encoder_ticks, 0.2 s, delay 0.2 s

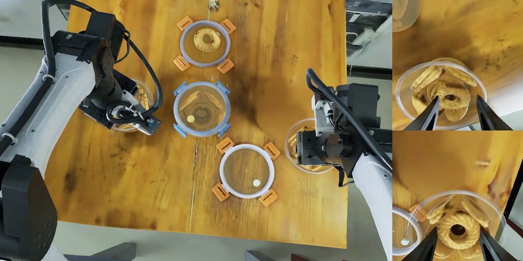R joints -2 92 56 -44 -1 -8, 306 -238 54, 19 1 -98, 11 -99 1, 57. L joints -7 114 86 -66 4 112, 355 173 63, -6 -5 -100, -87 49 3, 53. Camera 155 2 782, 23 1 -97, 7 -100 1
2025,3094,2683,1551,2041,1954,57,1964,3344,3031,1297,2092,3323,53

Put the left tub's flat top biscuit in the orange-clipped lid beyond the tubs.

2025,3094,2683,1551,2041,1954,54,1964,3352,3054,1296,2103,3323,67
